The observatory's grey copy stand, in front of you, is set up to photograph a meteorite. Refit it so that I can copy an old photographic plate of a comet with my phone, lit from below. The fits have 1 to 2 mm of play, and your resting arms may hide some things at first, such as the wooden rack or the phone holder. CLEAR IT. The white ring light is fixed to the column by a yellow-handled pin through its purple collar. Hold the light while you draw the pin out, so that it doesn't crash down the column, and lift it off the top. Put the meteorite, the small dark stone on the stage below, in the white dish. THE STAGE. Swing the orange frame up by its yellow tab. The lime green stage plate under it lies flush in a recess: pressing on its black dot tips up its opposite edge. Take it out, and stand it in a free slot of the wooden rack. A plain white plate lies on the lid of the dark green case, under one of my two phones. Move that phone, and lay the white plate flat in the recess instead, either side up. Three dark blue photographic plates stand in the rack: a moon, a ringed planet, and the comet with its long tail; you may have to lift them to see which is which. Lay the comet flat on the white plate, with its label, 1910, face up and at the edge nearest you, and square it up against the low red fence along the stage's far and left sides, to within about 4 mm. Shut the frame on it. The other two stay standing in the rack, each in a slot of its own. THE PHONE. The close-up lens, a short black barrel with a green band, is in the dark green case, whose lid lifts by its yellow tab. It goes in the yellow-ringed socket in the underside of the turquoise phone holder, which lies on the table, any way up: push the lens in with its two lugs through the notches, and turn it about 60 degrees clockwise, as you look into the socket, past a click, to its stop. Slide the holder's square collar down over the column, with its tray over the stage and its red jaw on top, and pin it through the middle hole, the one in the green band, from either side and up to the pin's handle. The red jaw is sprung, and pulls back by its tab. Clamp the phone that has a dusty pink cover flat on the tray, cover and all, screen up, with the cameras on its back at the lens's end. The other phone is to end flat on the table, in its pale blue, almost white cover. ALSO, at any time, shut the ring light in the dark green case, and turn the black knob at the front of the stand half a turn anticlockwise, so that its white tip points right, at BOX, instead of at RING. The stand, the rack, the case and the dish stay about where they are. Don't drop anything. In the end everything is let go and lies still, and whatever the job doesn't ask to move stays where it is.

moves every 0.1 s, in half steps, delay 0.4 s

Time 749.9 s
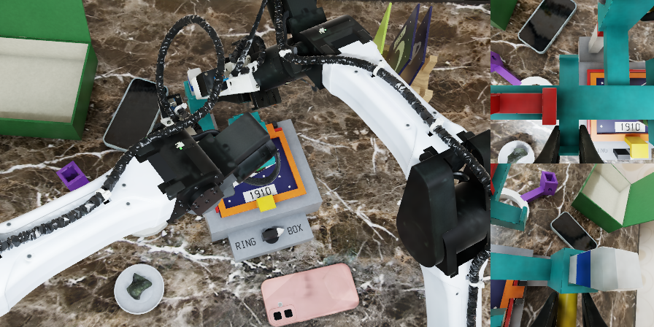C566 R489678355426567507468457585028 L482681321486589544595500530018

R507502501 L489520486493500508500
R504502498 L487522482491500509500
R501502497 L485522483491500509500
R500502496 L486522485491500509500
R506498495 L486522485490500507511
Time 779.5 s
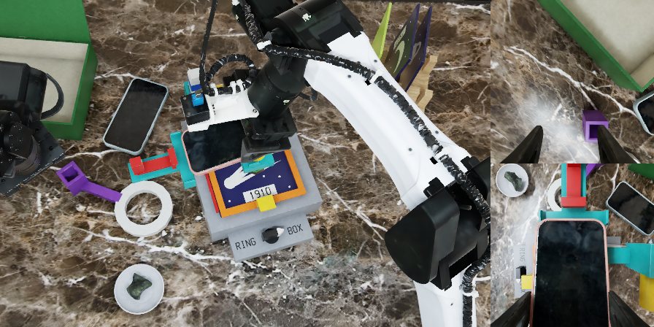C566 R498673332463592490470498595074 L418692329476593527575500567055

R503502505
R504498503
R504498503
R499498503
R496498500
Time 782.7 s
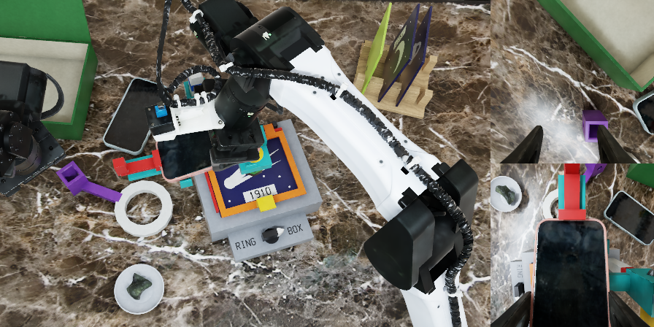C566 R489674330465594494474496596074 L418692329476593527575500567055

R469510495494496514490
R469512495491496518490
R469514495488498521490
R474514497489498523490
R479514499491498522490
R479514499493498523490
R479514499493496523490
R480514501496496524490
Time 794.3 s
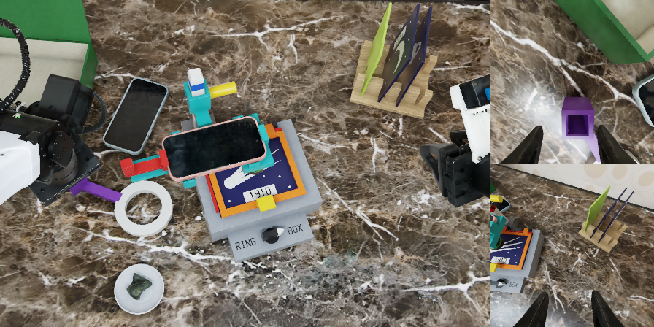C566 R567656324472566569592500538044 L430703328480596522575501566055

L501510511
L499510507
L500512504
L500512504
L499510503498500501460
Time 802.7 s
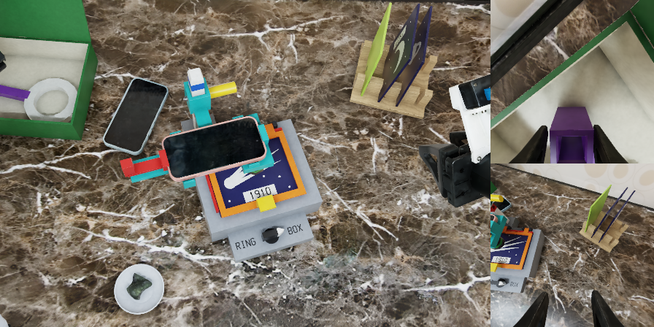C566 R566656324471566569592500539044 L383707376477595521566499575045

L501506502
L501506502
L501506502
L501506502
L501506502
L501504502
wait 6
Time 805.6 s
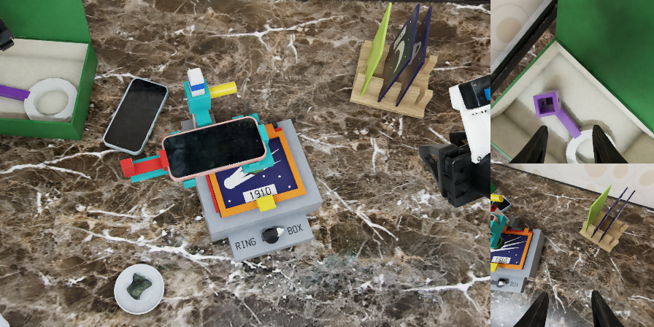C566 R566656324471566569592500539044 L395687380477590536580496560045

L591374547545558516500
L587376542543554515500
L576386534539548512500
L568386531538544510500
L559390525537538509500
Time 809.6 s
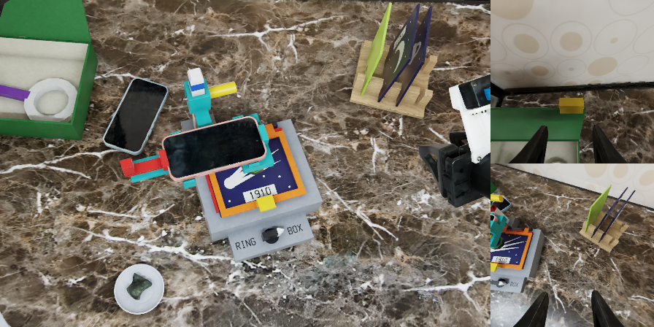C566 R566656324471566569592500539044 L428650399505558581600500494045

L501478526509500500500
L501480520509500500500
L502488513
L501492511
L501492511
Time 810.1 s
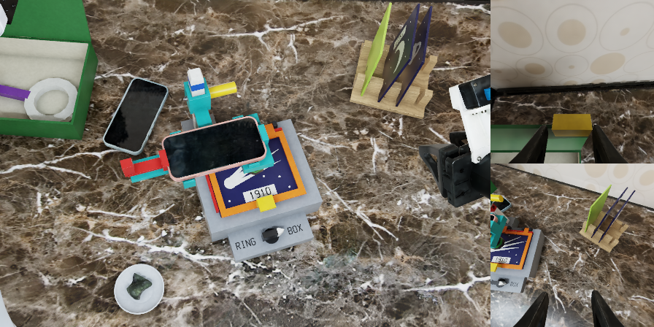C566 R566656324471566569592500539044 L428657405505560580600500494045

L501492511
L500492509504500500495
L501492506503500501495
L499492503502500499495
L500492500502500499495
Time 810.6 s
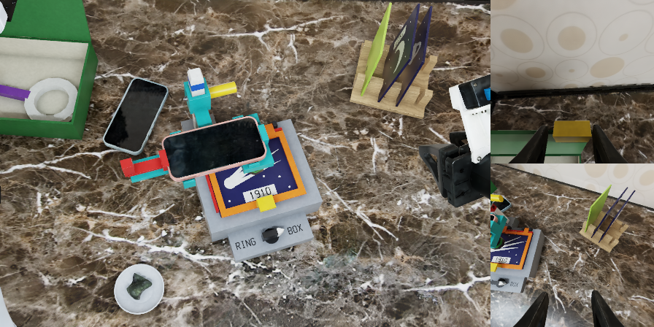C566 R566656324471566569592500539044 L428656406505559581600500494045

L501492497500500500495
L499492498500500500495
L499494498500500500495
L499496498500500500495
L499500498500500500495
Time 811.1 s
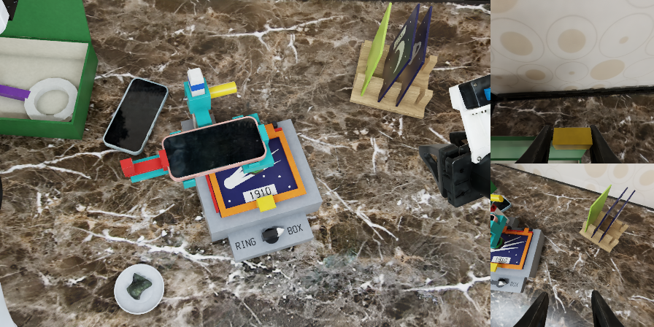C566 R566656324471566569592500539044 L428656408505558581600500494037

L499500498500500500495
L499500498500500500495
L499500498500500500495
L499500498500500500495
L499500498500500500508
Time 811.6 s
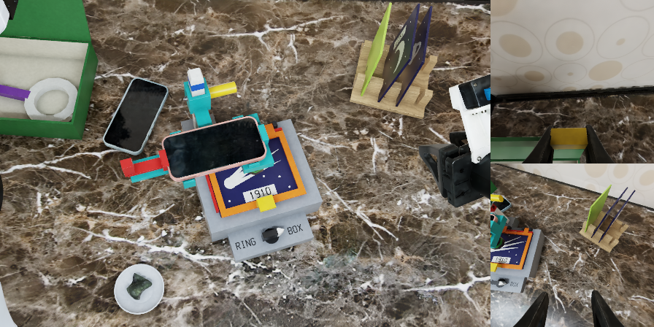C566 R566656324471566569592500539044 L429656408505558581600500493030

hold
hold
hold
L499498479
L498494459
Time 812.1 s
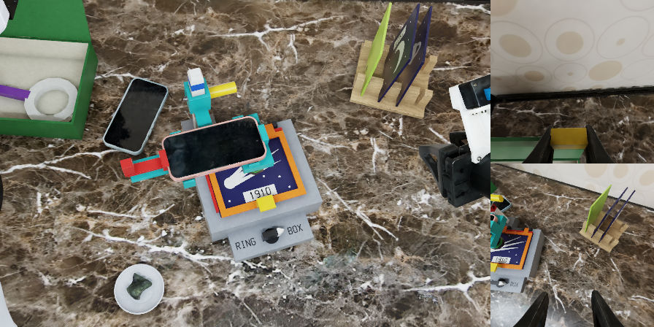C566 R566656324471566569592500539044 L429656408505558581600500493030

L496494431
L495494411498500501500
L495500402
L492504401
L492512406500500500500
L493516408
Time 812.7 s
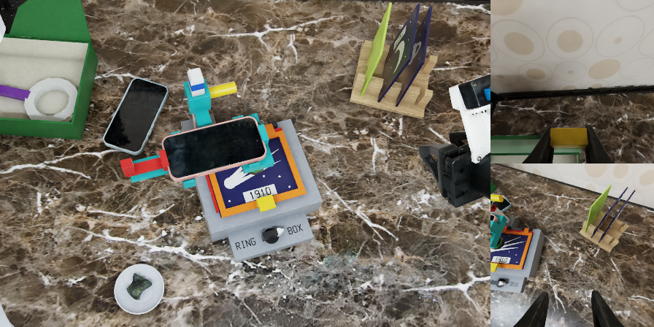C566 R566656324471566569592500539044 L428655402505556583600500494030

L492524410502502499500
L493530412
L493536417504502500500
L493542421
L494548427
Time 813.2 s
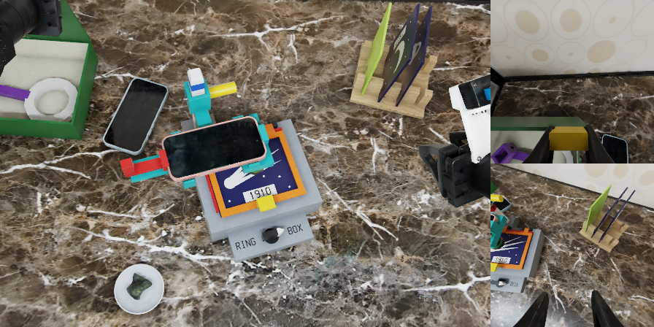C566 R566656324471566569592500539044 L427657383505556583600500494030

L493550435
L494556441504502500500
L494560445506500499500
L494564452506500499500
L495564458509502500500
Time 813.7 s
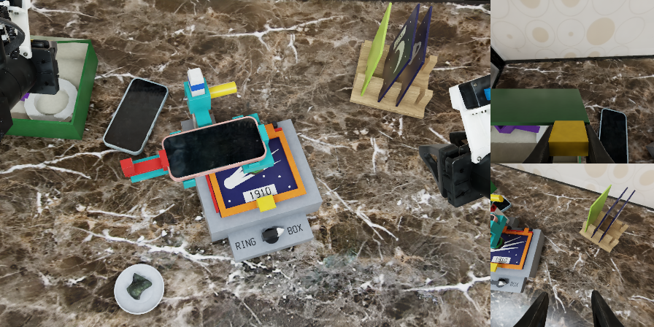C566 R566656324471566569592500539044 L426667365505555583600500494030

L496562469511502499500
L495562476511502499500
L498560486513500498500
L497570490509500500500
L497564495
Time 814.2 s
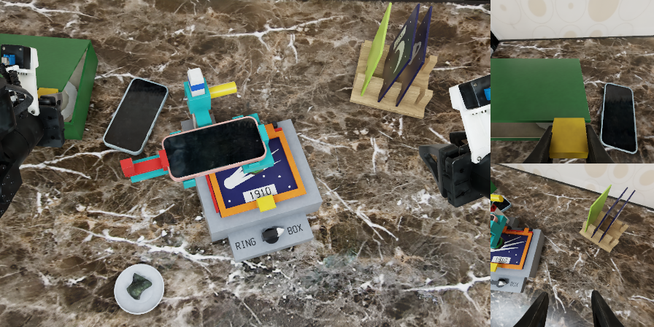C566 R566656324471566569592500539044 L426683353505556583600500494030

L497548499506500499500
L499534503508500498500
L499532503506500499500
L497522504
L497508504
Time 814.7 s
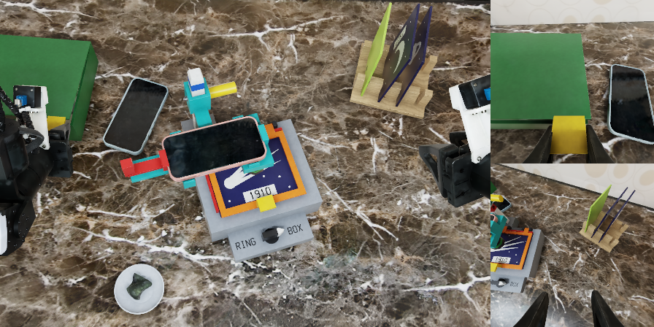C566 R566656324471566569592500539044 L425697349505553584600500494030

L499506503
L499506503
L499506503500500500518
L499506503500500500518
L498504501500500500511
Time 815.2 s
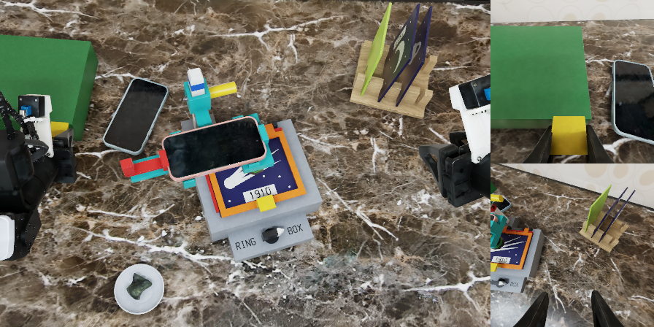C566 R566656324471566569592500539044 L425702349505551586600500494030

hold
hold
hold
hold
hold
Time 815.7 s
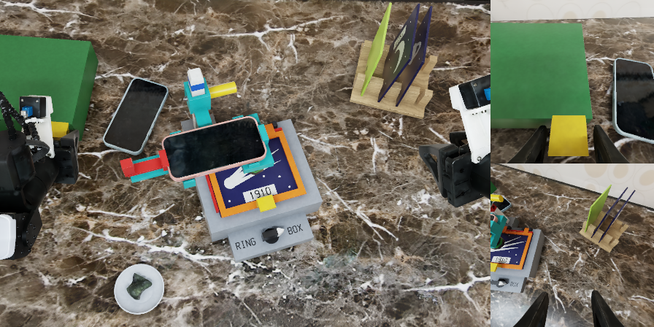C566 R566656324471566569592500539044 L425703349505551586600500494047

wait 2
L501492488
L499482479
L498468463
L497456457
L499454452
L499464447
L505446437486512502500
L511424430476522505500
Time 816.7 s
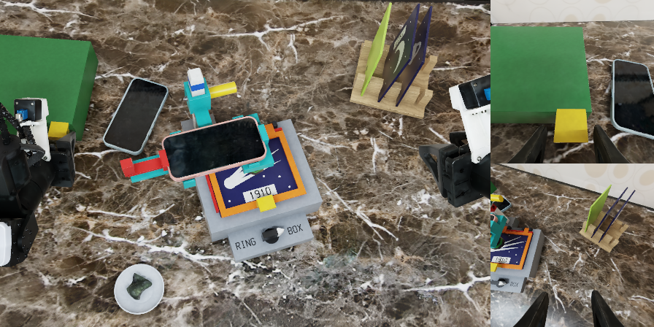C566 R566656324471566569592500539044 L424699346505550587600500494047

L517404430470530508500
L522398431468534507500
L526430425461534506500
L528456420454534507500
L527468423458530505500
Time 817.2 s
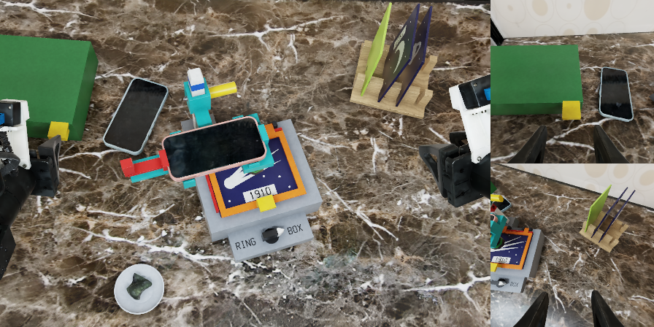C566 R566656324471566569592500539044 L424682338508548587599501490047

L524464431464528504500
L520470439472522502500
L519472447477520502500
L516490459483514502500
L512498470487510500500
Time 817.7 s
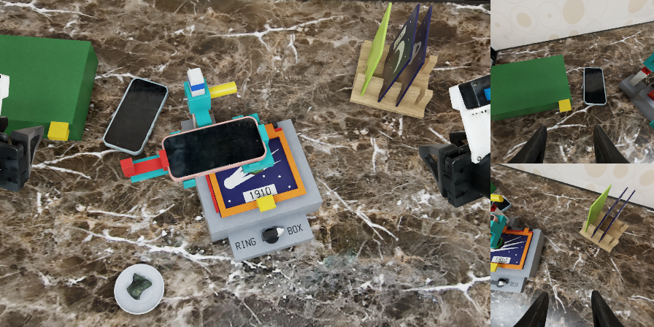C566 R566656324471566569592500539044 L426662330520559578596503473047

L507504479491506500500
L506498486496504500500
L506492490
L505492493
L505490493
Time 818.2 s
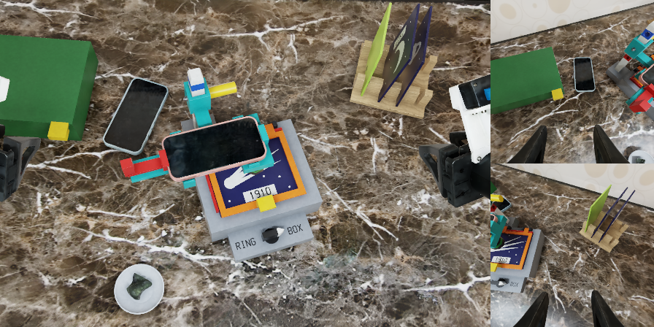C566 R566656324471566569592500539044 L428658324525566570594501465047

L505490496
L503492496
L502494499
L502494499
L502496499
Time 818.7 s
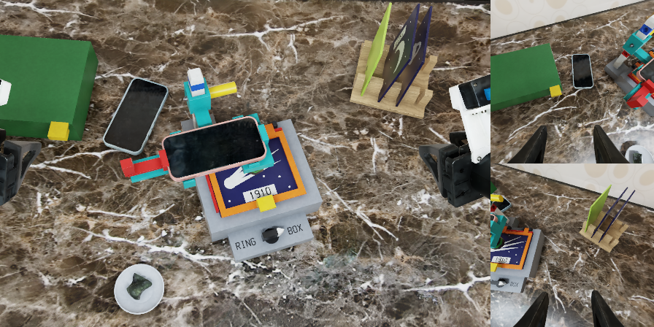C566 R566656324471566569592500539044 L428658323526568569593501464047

hold
hold
hold
hold
hold
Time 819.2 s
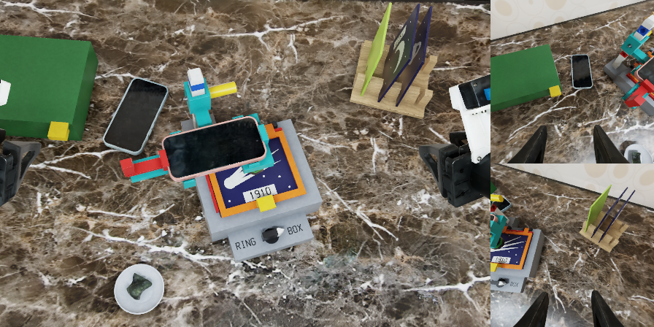C566 R566656324471566569592500539044 L429657323526567569593501464047

hold
hold
hold
hold
hold
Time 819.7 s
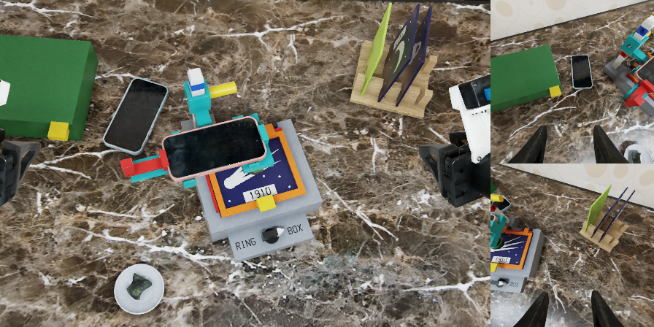C566 R566656324471566569592500539044 L429657323526567569593501464047

hold
hold
hold
hold
hold
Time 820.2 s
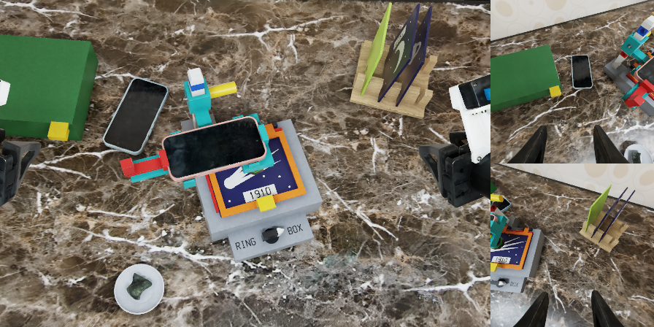C566 R566656324471566569592500539044 L429657323526567569593501464047

done
